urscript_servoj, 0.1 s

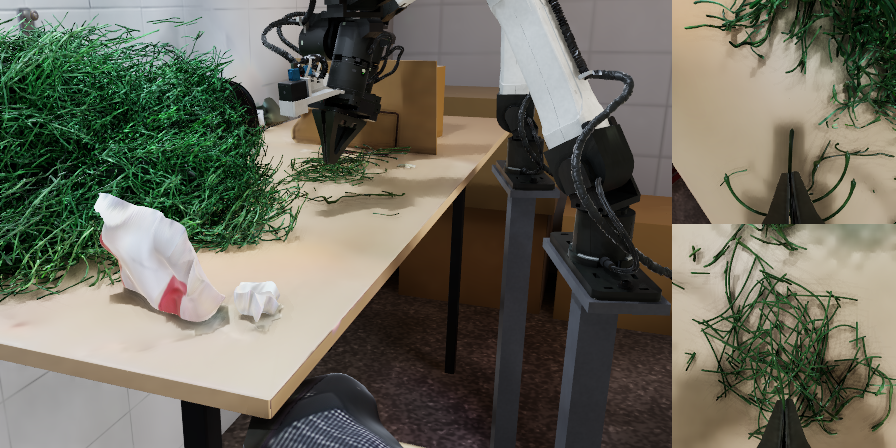R joints -14 93 60 -43 -12 -39, 328 -274 125, 28 15 -95, 46 -89 0, 2. L joints -44 121 101 -71 -18 -91, 328 -11 140, 20 23 -95, 74 -67 -1, 3. Camera 247 984 337, 7 -95 -29, -100 -7 0
servoj([-0.2371, 1.6184, 1.0444, -0.7510, -0.2066, -0.6869]) # right
rq_move(249) # right
servoj([-0.7620, 2.1135, 1.7586, -1.2317, -0.3078, -1.5926]) # left
rq_move(247) # left

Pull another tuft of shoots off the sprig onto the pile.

servoj([-0.2572, 1.6683, 1.0711, -0.7287, -0.2340, -0.7197]) # right
rq_move(255) # right
servoj([-0.7620, 2.1134, 1.7586, -1.2317, -0.3094, -1.5926]) # left
rq_move(255) # left
